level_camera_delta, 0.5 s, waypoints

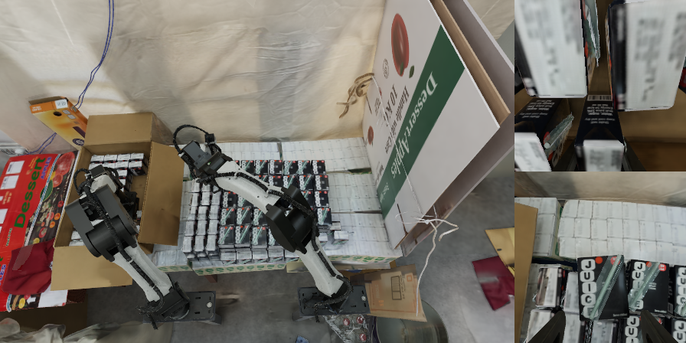R -141 852 489, -6 82 56, 99 -1 12, 64. L -434 975 367, 2 100 0, -5 0 100, 32. Camera 967, 0 87 49, 100 0 0

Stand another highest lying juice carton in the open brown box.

R499505504499497500499 L499503496498500501494
